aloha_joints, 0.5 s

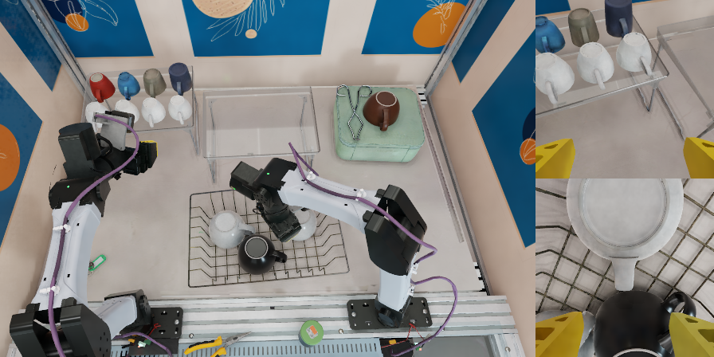R joints 54 106 86 -72 7 112, 211 -43 103, 6 -10 -99, -85 -53 0, 55. L joints 8 65 57 -24 20 11, 362 291 261, 83 -23 -51, -27 -96 1, 70. Camera -144 2 964, 49 -2 -87, -4 -100 0
[0.138, 1.140, 0.999, -0.416, 0.348, 0.192, 0.75, 0.949, 1.852, 1.501, -1.259, 0.115, 1.958, 0.59]

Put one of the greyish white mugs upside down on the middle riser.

[0.138, 1.140, 0.999, -0.416, 0.348, 0.192, 0.75, 0.935, 1.892, 1.382, -1.092, 0.120, 1.934, 0.60]
